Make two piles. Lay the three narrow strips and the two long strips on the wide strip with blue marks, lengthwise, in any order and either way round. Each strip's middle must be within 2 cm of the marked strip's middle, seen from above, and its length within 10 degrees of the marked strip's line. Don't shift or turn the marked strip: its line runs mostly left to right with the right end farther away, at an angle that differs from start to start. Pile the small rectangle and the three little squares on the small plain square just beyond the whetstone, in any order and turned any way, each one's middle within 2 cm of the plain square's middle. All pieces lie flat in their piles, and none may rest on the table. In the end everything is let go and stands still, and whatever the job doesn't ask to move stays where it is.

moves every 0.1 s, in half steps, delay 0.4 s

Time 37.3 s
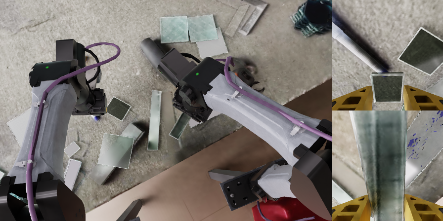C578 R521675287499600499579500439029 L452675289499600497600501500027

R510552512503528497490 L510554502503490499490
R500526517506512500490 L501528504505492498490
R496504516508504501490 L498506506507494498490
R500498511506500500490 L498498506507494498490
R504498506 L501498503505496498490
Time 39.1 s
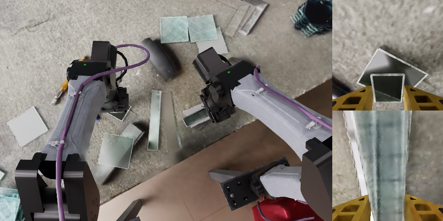C578 R535683289500600498540498408029 L463684291499600496600501503027

R506498502 L502496501505496498490
R506498502 L503492503505496498490
R506498502 L503490503505496498490
R506498502 L503488503
R503498503 L501488503
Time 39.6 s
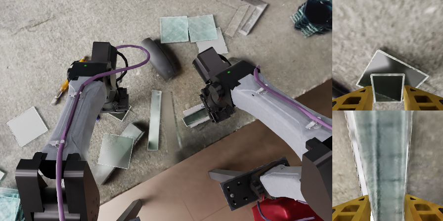C578 R535683289500600498540499408029 L463685291499600496600501503027

R503498503 L501488503
R503498503 L501488503
L501488503
R507504515499498497490 L506504494498498499490
R513510528497496497490 L512518485494500500490
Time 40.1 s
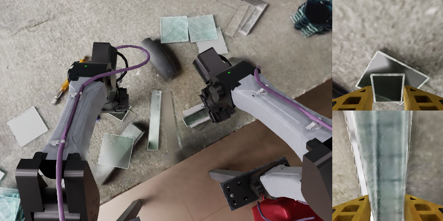C578 R535683289500600499540499408029 L463685291499600497600501503027

R513518522493496495490 L512520485492500499490
R505526515489496494490 L509520488494500500490
R498520510493496495490 L506516494
R494510511497496497490 L508516495
R491504512498498499520 L505512493494500498522
R491504507498498499520 L503508492494500500522
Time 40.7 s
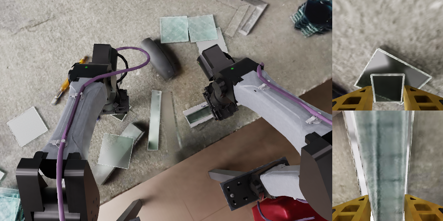C578 R537684290501600497539497408029 L463686290499600495600501504027

R492480505506498502517 L501478492503500499518
R490458503513498505500 L501446492510498497500
R481432500513490505500 L483420477509490499500
R475416493509484503500 L467400467509480499500
R444440478495462496500 L435428438505454498500
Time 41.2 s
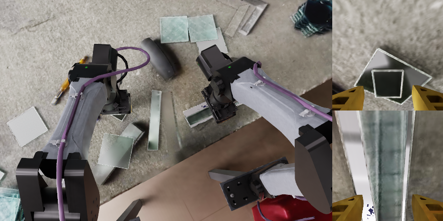C578 R538686290502600495540494408047 L463686290499600495600501504045

R419468466486444491500 L410468412499430497500
R398492459485430488500 L401496392495414496500
R392508457486426486500 L400500400498408495500
R391510461489424490500 L402492412505404498500
R391506467493422491500 L401488420508404501500
